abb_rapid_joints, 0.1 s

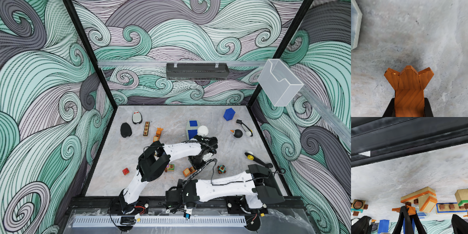R joints 91 102 72 -69 28 -72, 72 -20 82, 47 -13 -87, 27 96 0, 95. L joints -61 123 98 -66 0 -1, 194 -56 44, 0 1 -100, -86 -51 -1, 29. Camera -138 68 869, 66 -1 -75, 0 -100 0
T_ROB_R: MoveAbsJ [91.1,102.1,72.4,-69.1,27.5,-71.6], vmax, fine, tool0;
T_ROB_R: g_MoveTo 95.2;
T_ROB_L: MoveAbsJ [-60.8,123.2,98.1,-65.6,-0.2,-1.4], vmax, fine, tool0;
T_ROB_L: g_MoveTo 29.4;

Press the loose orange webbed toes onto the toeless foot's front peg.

T_ROB_R: g_MoveTo 95.1;
T_ROB_L: MoveAbsJ [-60.7,123.7,97.2,-64.2,-0.1,-1.7], vmax, fine, tool0;
T_ROB_L: g_MoveTo 0.0;
